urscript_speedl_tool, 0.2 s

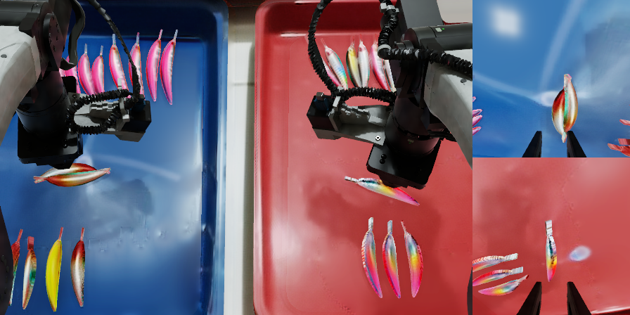R 191 801 401, 0 100 3, 37 -2 93, 25. L -209 811 430, -1 100 0, 12 0 -99, 25. Camera 859, 0 89 46, 100 0 0

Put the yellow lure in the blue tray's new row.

speedl(in_tool([0.000, 0.000, -0.003, -0.01, 0.01, 0.00]), a=5) # right
rq_move(187) # right
speedl(in_tool([0.001, 0.000, -0.004, 0.03, 0.03, 0.02]), a=5) # left
rq_move(186) # left
